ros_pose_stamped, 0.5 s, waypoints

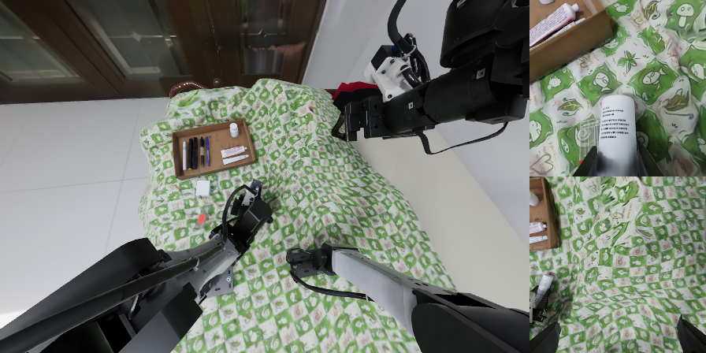R 278 -233 326, 46 1 -89, 0 -100 -1, 92. L 251 12 25, 78 -16 -61, -34 -92 -20, 29. Camera 89 17 568, 39 -13 -91, -15 -99 7
right_pose: {position: {x: 0.2776, y: -0.2334, z: 0.3256}, orientation: {x: -0.972, y: -0.001, z: -0.236, w: 0.005}}
right_gripper: {position: 0.0916}
left_pose: {position: {x: 0.2511, y: 0.0124, z: 0.0247}, orientation: {x: -0.873, y: 0.203, z: -0.444, w: 0.014}}
left_gripper: {position: 0.0294}

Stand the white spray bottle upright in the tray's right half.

right_pose: {position: {x: 0.2777, y: -0.2334, z: 0.3258}, orientation: {x: -0.972, y: -0.001, z: -0.237, w: 0.005}}
right_gripper: {position: 0.0918}
left_pose: {position: {x: 0.2610, y: -0.0093, z: 0.0948}, orientation: {x: -0.896, y: 0.094, z: -0.432, w: 0.037}}
left_gripper: {position: 0.0194}
